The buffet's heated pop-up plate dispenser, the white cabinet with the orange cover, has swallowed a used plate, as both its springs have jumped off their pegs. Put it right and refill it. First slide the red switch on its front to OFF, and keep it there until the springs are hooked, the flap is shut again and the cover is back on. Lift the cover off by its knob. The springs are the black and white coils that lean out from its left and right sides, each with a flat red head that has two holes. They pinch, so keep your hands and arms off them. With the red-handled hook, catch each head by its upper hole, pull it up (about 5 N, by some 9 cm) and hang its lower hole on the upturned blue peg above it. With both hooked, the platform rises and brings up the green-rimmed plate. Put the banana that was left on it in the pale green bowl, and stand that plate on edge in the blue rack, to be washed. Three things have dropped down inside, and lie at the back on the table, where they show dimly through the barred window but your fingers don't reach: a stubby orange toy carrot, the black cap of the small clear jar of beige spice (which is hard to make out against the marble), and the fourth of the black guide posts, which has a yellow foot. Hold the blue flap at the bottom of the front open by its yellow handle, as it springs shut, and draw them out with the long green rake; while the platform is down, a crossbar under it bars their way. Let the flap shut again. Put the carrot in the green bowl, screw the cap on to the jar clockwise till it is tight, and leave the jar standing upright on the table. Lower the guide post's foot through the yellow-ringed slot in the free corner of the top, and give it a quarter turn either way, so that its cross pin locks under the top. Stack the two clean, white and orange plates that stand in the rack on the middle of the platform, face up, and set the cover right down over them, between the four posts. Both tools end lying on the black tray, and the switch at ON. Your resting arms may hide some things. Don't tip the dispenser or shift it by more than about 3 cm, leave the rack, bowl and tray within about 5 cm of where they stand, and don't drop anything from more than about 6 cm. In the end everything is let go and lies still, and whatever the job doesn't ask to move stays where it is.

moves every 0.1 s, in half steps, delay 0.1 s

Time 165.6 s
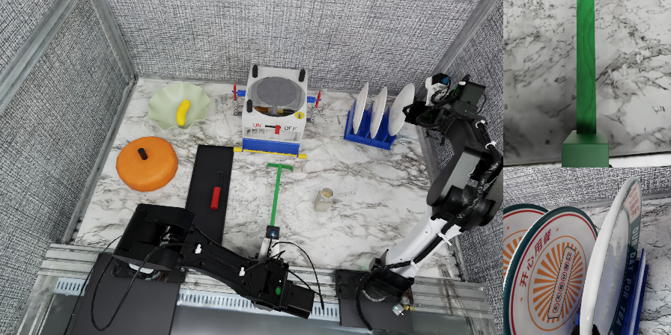C559 R621679407481566573594533496005 L513707302510581558599499484020

R501446510506498495496
R503446516512498495496
R504458520514498495496
R504466520516498495496
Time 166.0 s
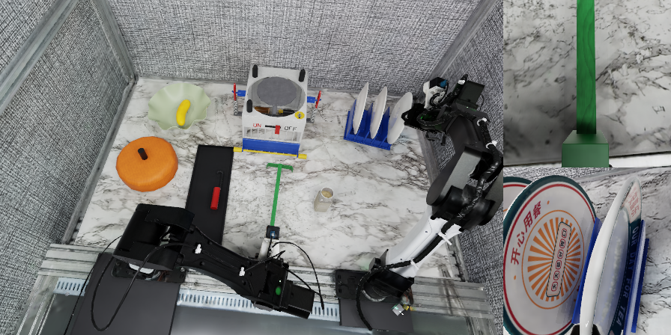C559 R620678405480568570594533494005 L513707302510581558599499484020

R504476520516498495496
R504486520516498495496
R504484520514498495496
R504488518512498495496
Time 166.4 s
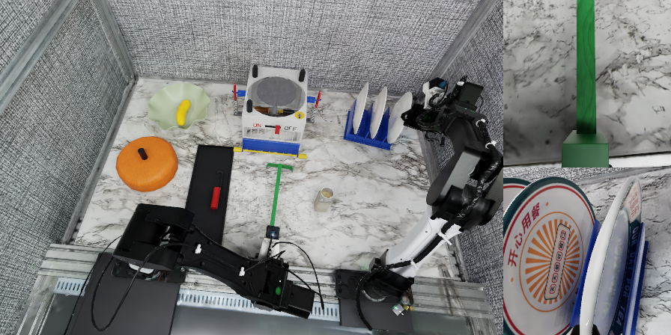C559 R621679406481567572594532495005 L513707302510581558599499484020

R503492516510498495496
R503496514510498495496
R503500514510498497496
R501504512508498497496
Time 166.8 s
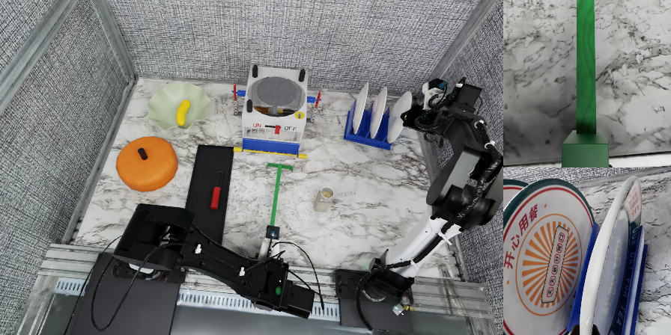C559 R621680407481565573595532496005 L513707302510581558599499484020

R501508510506498497496
R501506508
R501504508
R501502506
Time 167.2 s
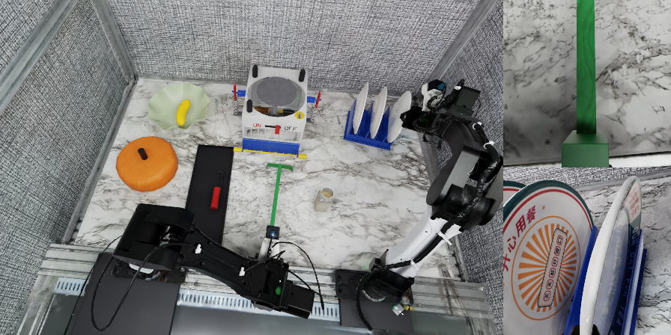C559 R621681407482564575595531497005 L513707302510581558599499484020

R501502506
R501502506
R501502506
R501500506
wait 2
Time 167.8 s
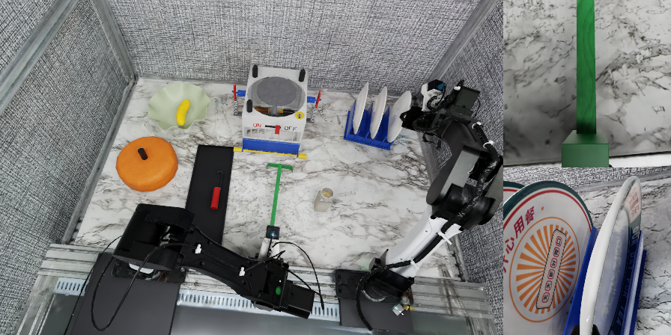C559 R621681408482564575595531497005 L513707302510581558599499484020

hold
hold
hold
hold
hold
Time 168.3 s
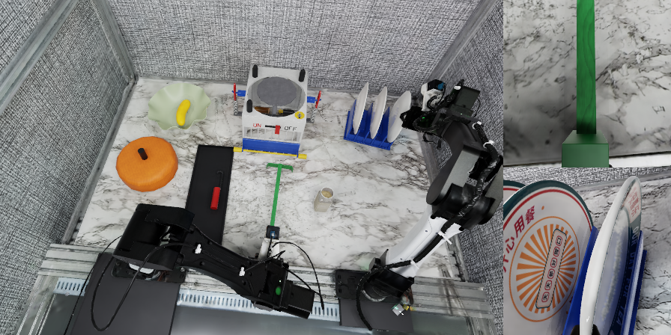C559 R621681408482564574595530497005 L513707302510581558599499484020

R500500502500500500524
R498500502502500500524
R500492504504500500518
R505464510512500495500
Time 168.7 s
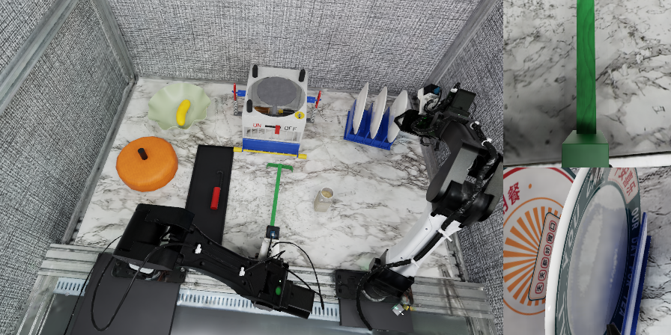C559 R620687406479568570594534496028 L513707302510581558599499484020

R509452513515502493500
R507454513515502493500
R507454513515502493500
R507458509514500495500
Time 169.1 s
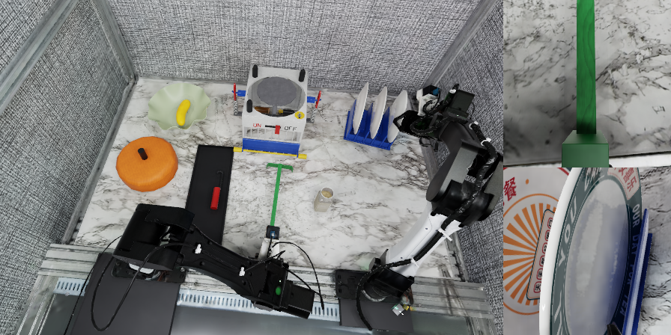C559 R620686407480567571594533496028 L513707302510581558599499484020

R509448485510500495500
R514444459
R506446435498504504500
R499456418491506509500
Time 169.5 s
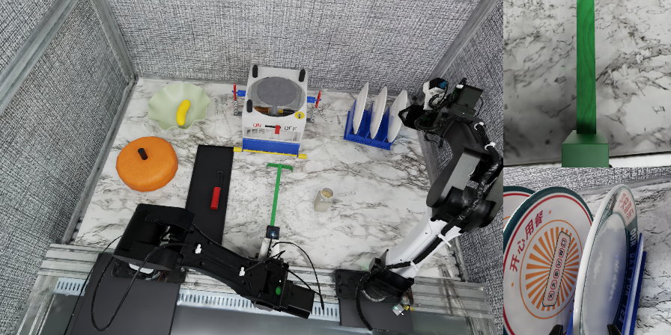C559 R622674405484562577596529497028 L513707302510581558599499484020

R467494429480514522500
R439528447473520533500
R426556461465528539500
R419564467464532541500
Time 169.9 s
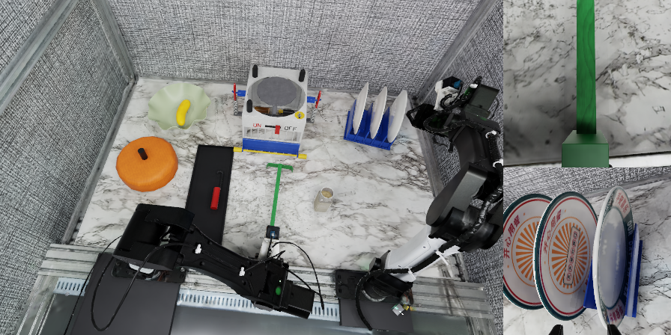C559 R616670397484564575592537487028 L513707302510581558599499484020

R425556469463536539500
R433546468465540537500
R437542468465542537500
R437544466465542537500
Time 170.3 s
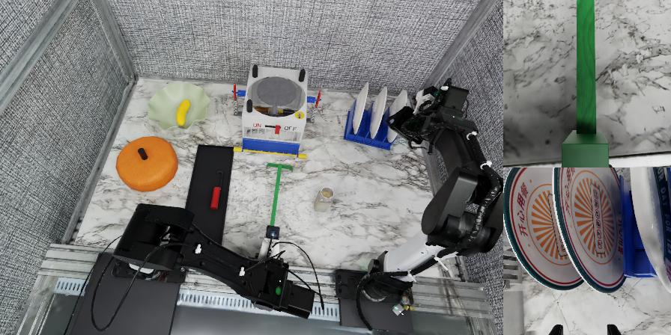C559 R603674394482571568581550469028 L513707302510581558599499484020

R436548464463542538500
R434550464463542538500
R434548464463544538500
R434548464463544536500
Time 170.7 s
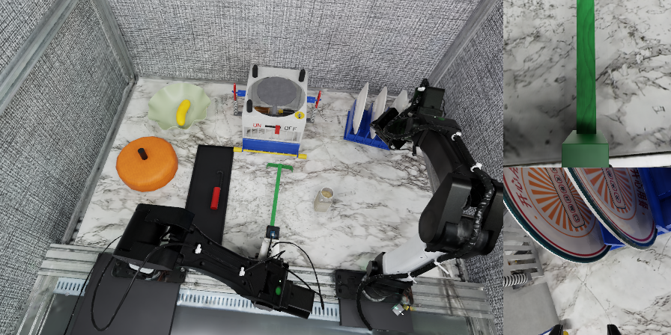C559 R591678391480576562564558450028 L513707302510581558599499484020

R436546464463544536500
R436546464463542534500
R438546463463542534500
R436546464463542534500
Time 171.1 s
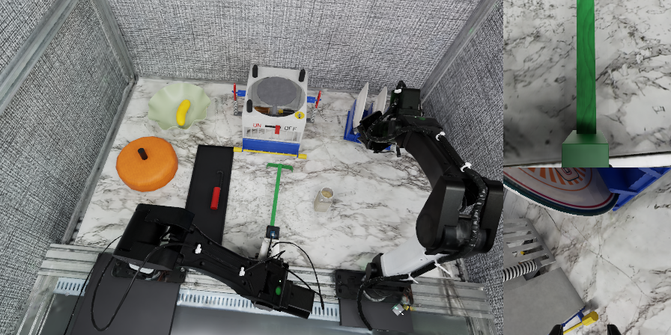C559 R579681388476580555544560433028 L513707302510581558599499484020

R436548462463544534500
R436550462461544534500
R438550461461542532500
R439548465461542532500
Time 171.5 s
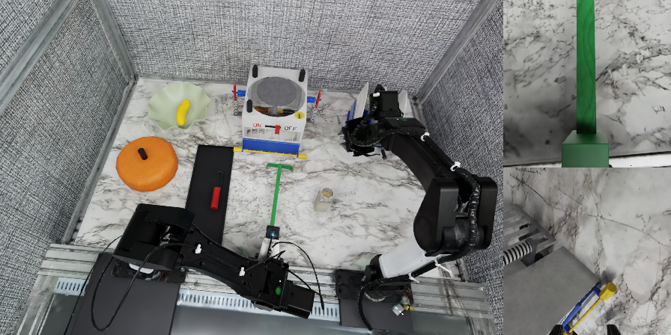C559 R566684385471582550520556420028 L513707302510581558599499484020

R439554465461542532500
R441558465461540530500
R459554472466532521500
R473560486473522515500
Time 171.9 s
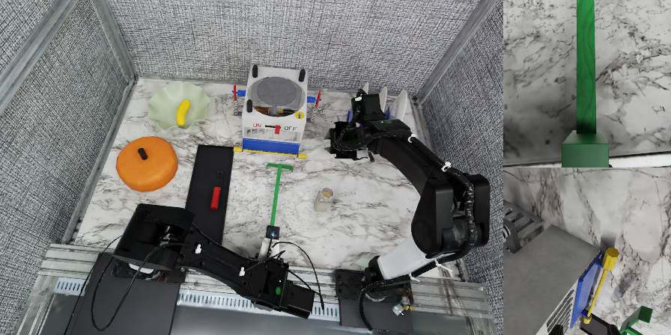C559 R556686382466583545498547412028 L513707302510581558599499484020

R482568498479516508500
R484576501480510504500
R484574497482506502500
R488564497484504499500
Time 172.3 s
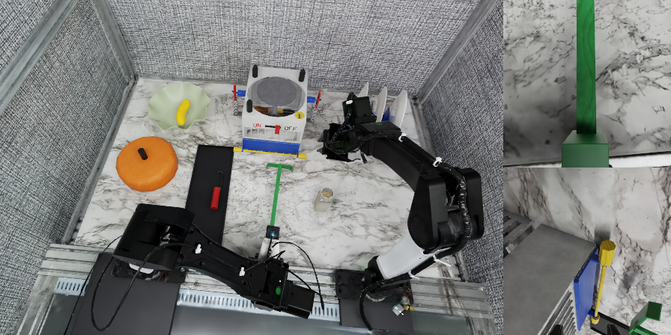C559 R553691383465583544491543410028 L513707302510581558599499484020

R492558497486504499500
R495556494486502499500
R495558494486502497500
R495560490486502497500
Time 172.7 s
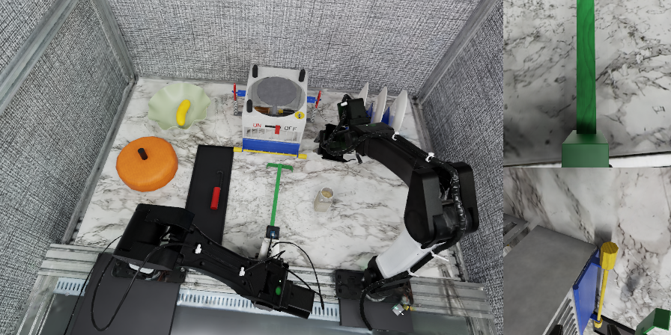C559 R551693385464582544489543411028 L513707302510581558599499484020

R495560490486502497500
R499556488486500497500
R503550488486500495500
R503548484486500495500
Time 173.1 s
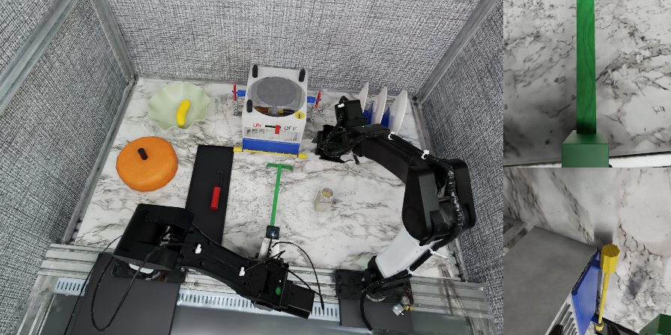C559 R550695386464582544488543411028 L513707302510581558599499484020

R505546484486500495500
R505546484486500495500
R504546482486500495500
R505542484486500495500
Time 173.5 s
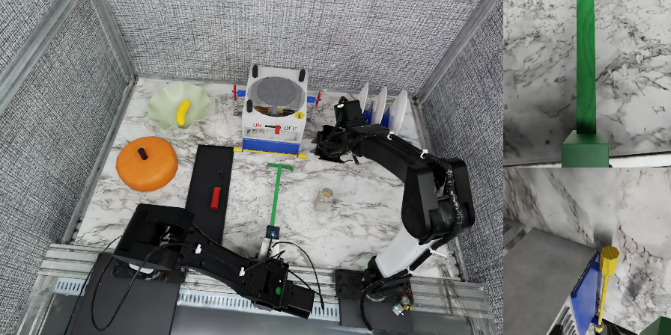C559 R550697385464583543488541410028 L513707302510581558599499484020

R503526488490500497500
R503510494
R502502496
hold
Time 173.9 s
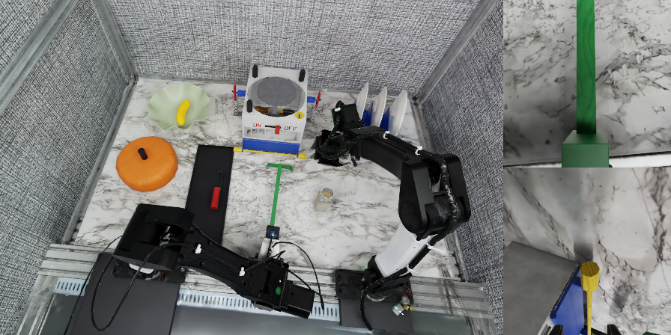C559 R550701383465585539488537408028 L513707302510581558599499484020

hold
hold
hold
hold
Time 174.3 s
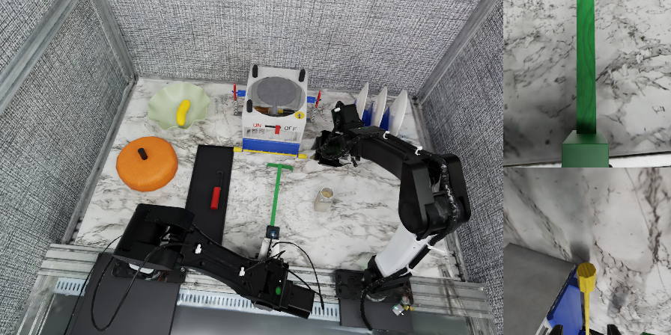C559 R550701383465586538488537408028 L513707302510581558599499484020

R500496502
R491516513502500500510
R484536522502500500510
R484536522502500500506
R482536526
R485526530506502501500
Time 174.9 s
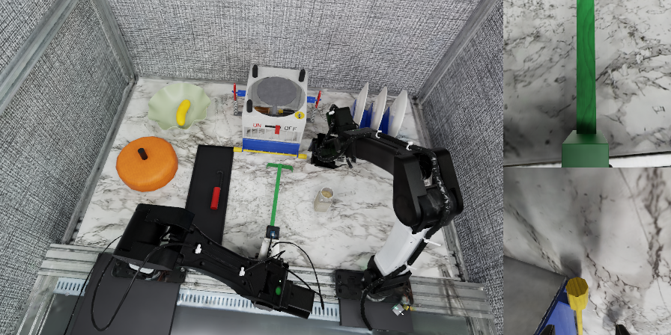C559 R548707384466587536490535407038 L513707302510581558599499484020

R485524532508502501500
R487522529506502501500
R488514527506502503500
R488510527508502503500
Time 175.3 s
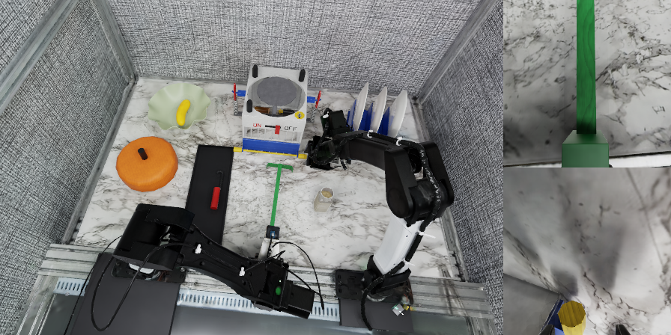C559 R546712386466587536490534407038 L513707302510581558599499484020

R490504525508502503500
R490504523506502503500
R490504523506502501500
R490508523
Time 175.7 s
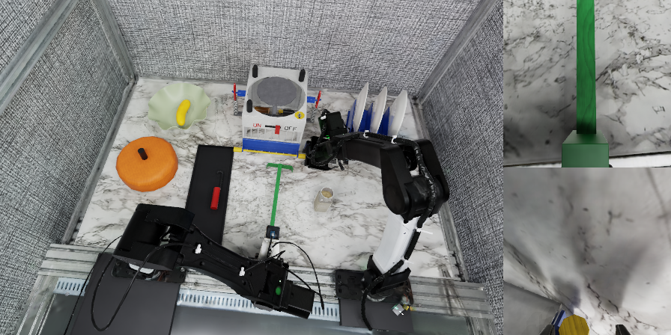C559 R545714387466587537489535407038 L513707302510581558599499484020

R490508521
R494502519
R497498516
R497494516
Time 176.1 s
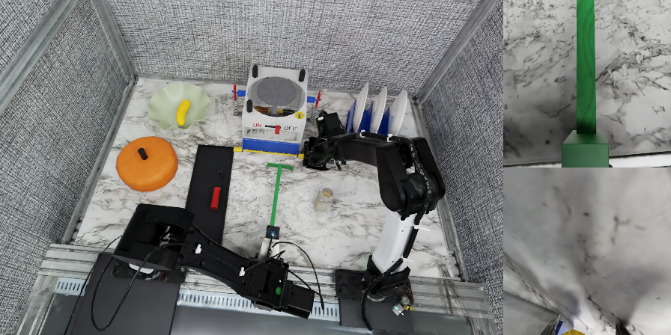C559 R545716388466586537489536407038 L513707302510581558599499484020

R497496514
R497496514
R497496512
R499496510
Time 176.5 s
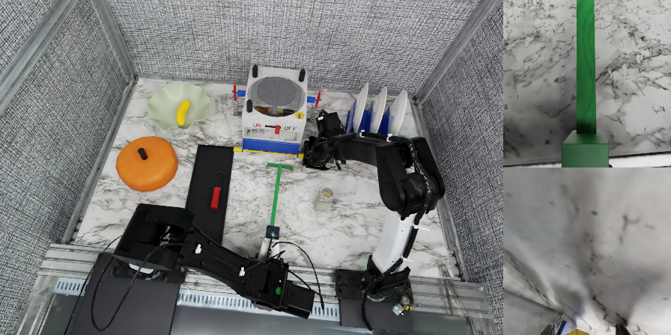C559 R544716389466586538489537408038 L513707302510581558599499484020

R499496508
R500498504
hold
hold
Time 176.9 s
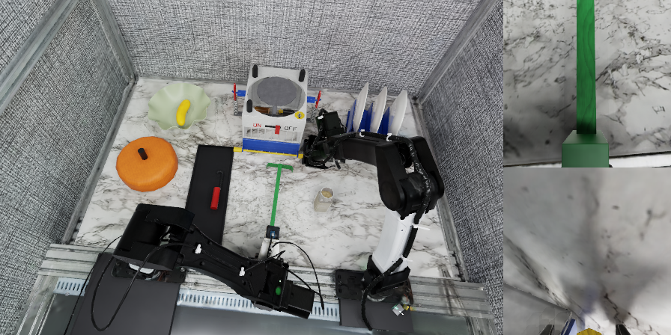C559 R544715390466585539489538408038 L513707302510581558599499484020

hold
hold
R502502498498500500462
R502502498498500500462
R502500502500500500484
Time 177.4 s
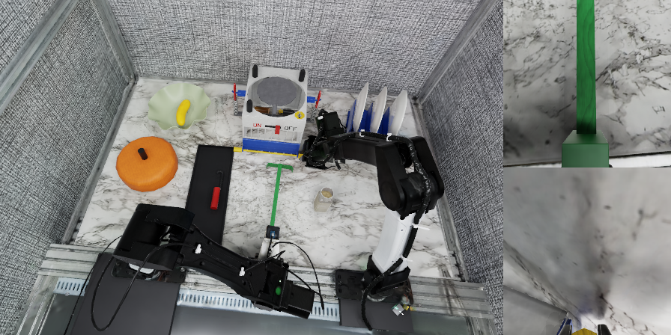C559 R544716390466586538489537408017 L513707302510581558599499484020

R500500502500500500484
R500498502502500500484
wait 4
R497486486
R495474470
R497458464
R496442456
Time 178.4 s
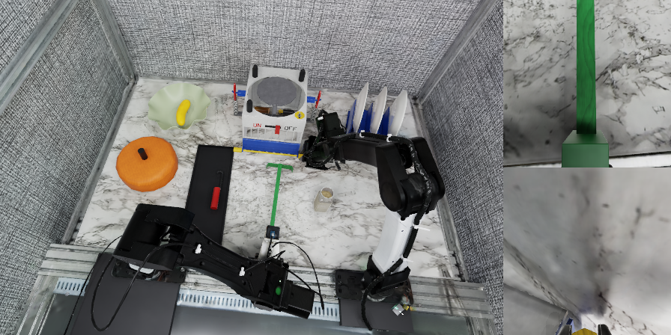C559 R544715388466585539489538408017 L513707302510581558599499484020

R497428468
R500418480
R502414500
R503412516
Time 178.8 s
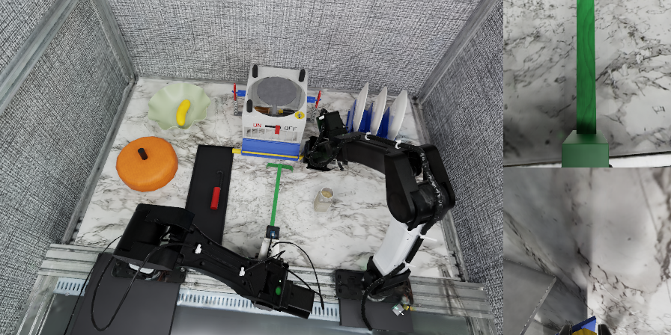C559 R543708384466587536489534407017 L513707302510581558599499484020

R502426520506500501490
R500436520510500503490
R500446520514500503490
R498450520514500505490
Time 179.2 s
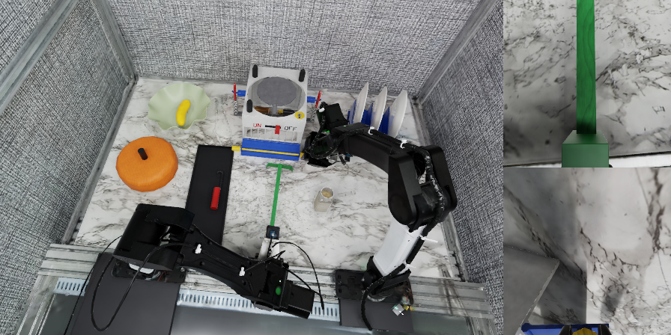C559 R543705383467589533490531405017 L513707302510581558599499484020

R498452520516500505490
R498452520516500505490
R498454520514500505490
R498466518512500503490
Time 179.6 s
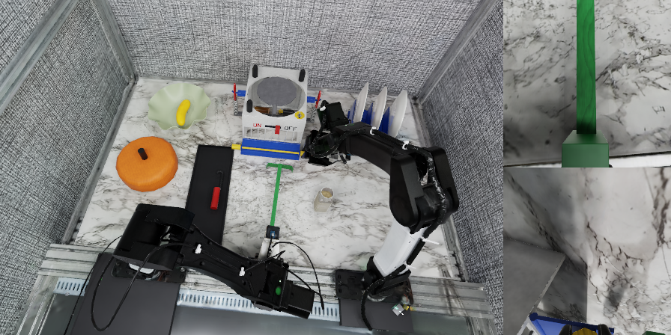C559 R543701384467587536490535407017 L513707302510581558599499484020

R497484512506500503490
hold
R497508494
R497508494
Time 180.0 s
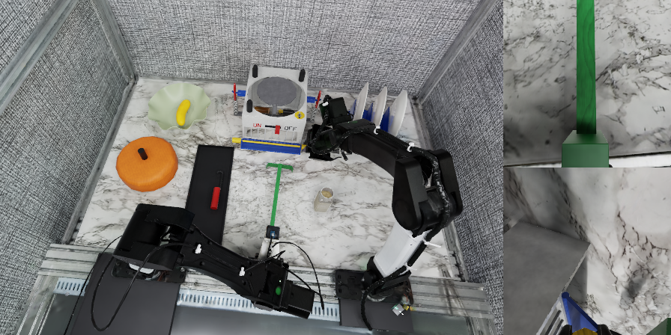C559 R544698387467586540490539409017 L513707302510581558599499484020

R497508494
R497508494
R497508494
R497508494
R497508494
R497508494
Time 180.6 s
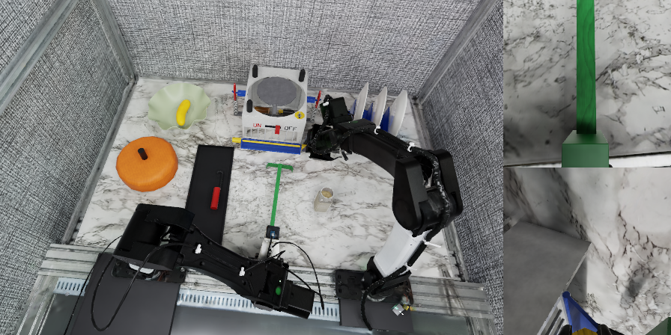C559 R544698387467585540490539408017 L513707302510581558599499484020

R497508494
R498506496
R498504498
hold
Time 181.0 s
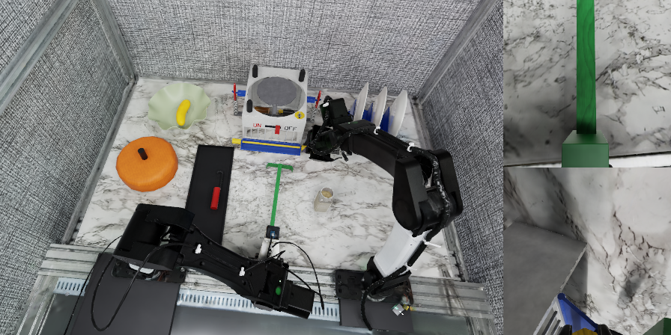C559 R544698386466585539490538408017 L513707302510581558599499484020

hold
L513504527502496500490
L523506554502494500490
L535508577504492500490
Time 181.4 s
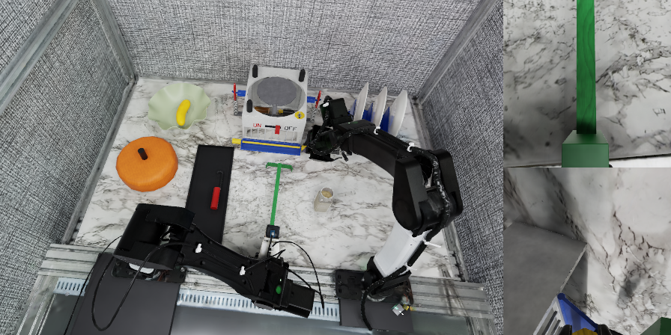C559 R544698386466585539490538408017 L513707305508581559599500486020

L544508582506494499490
L547504580506498497490
L547502580508500497490
L542500583508502497490
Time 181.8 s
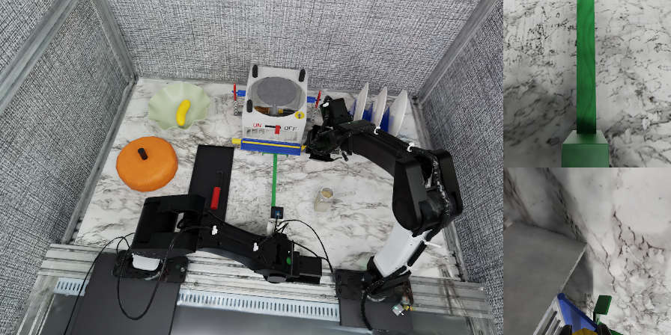C559 R544698386466585539490538408017 L517709319503580560600501493020

L540498587508504497490
L534498587508506497490
L534496589508506497490
L534494589508508495490
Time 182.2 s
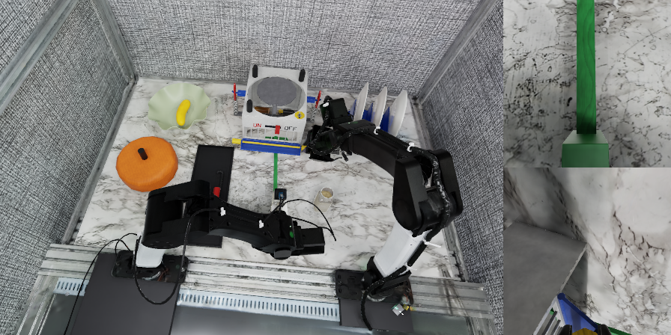C559 R544698386466585539490538408017 L519710333501579562600502496020

L536492589508508495490
L536492587510508495490
L538492585510508495490
L540492581510508495490
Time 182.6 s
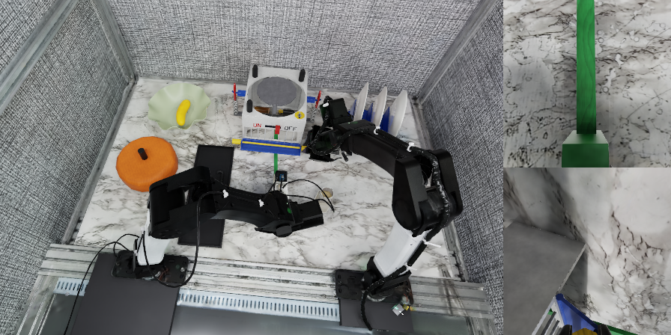C559 R544698386466586539490538408017 L520711347501577563600503496020

L537490579510508495490
L539488577510508495490
L537488575507508493490
L533490551505508493490
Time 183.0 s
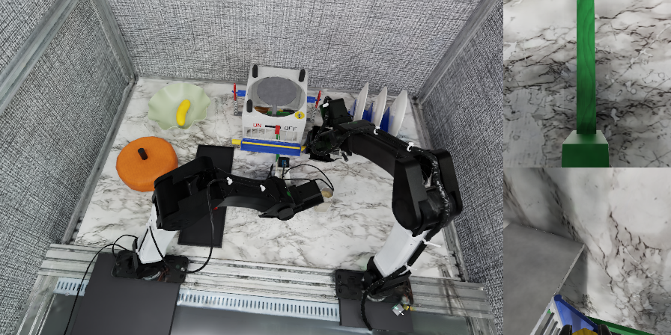C559 R544699386466586538490537408017 L522711359501576565600503495020

L532490545503508494490
L534492541501508494490
L536492543501506492490
L531494531499506492490
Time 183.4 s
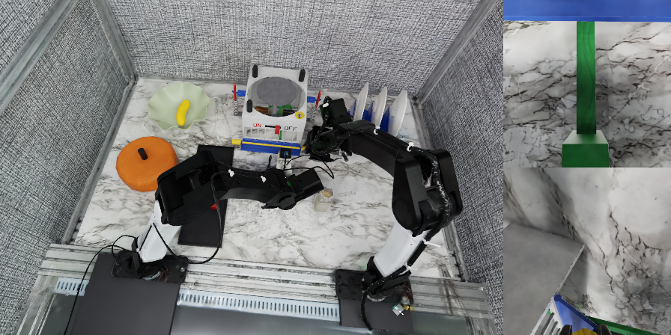C559 R544699386466586538490537408017 L523710366501575567600504494020

L528496526499506492490
L530496521499506492490
L530496523499506490490
L530496523499506490490
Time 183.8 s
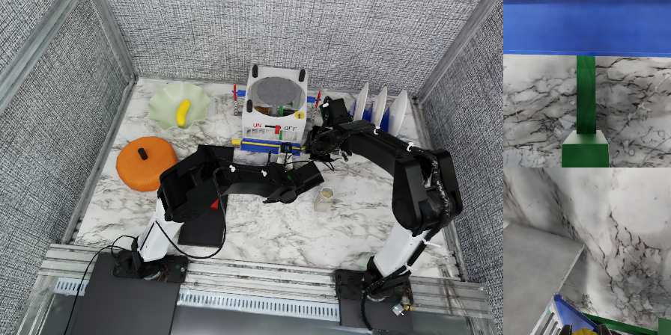C559 R544699386466586538490537408017 L524710369500575566600505494020

L528496524499506490490
L532496523499506490490
L532496521499506490490
L530494515499504490490
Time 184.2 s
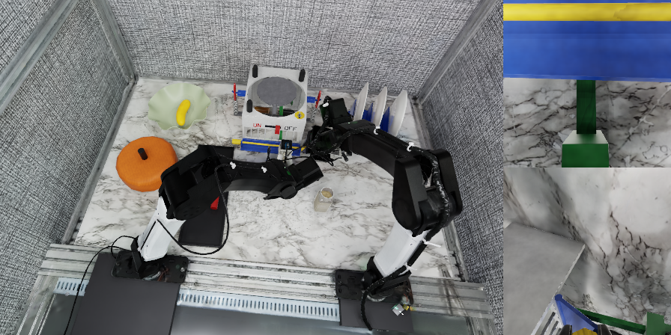C559 R544698386466586539489537408017 L524710372500575566600505494020

L527494510499504490490
L527496508499504490490
L525496506499504490490
L525496506499504490490
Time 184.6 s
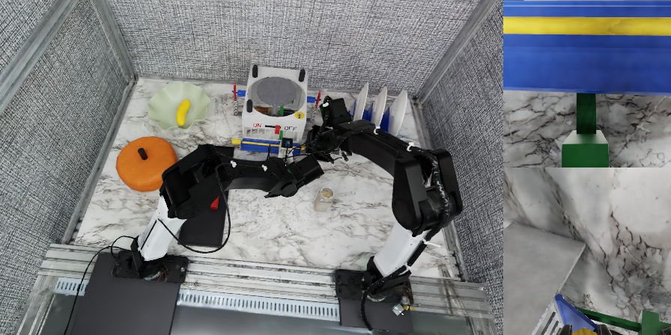C559 R544698386466586539489537408017 L525710372501575566600505494020

L525496506499504490490
L523496506499504492490
L516498505501504494490
L510498501
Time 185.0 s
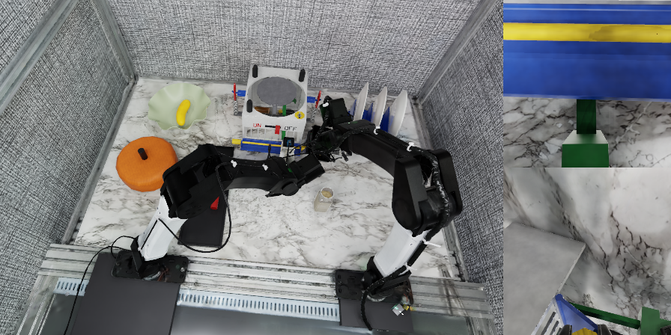C559 R544698386466586539489537408017 L527710373504575565600501492020

L504500500
hold
L498502498
L496504498
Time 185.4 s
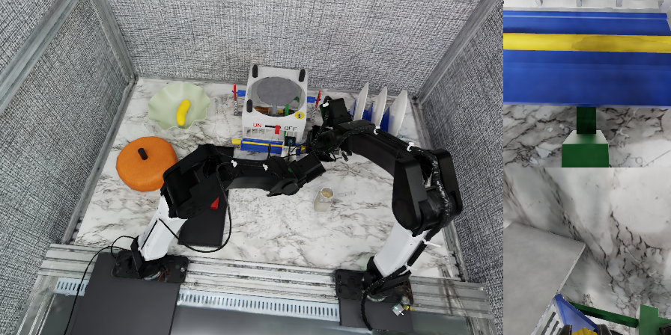C559 R544698386466586539489537408017 L528709373506575566600500492020

L496504498
L496504498
L496504498
L496504498
L496502498
L496502498
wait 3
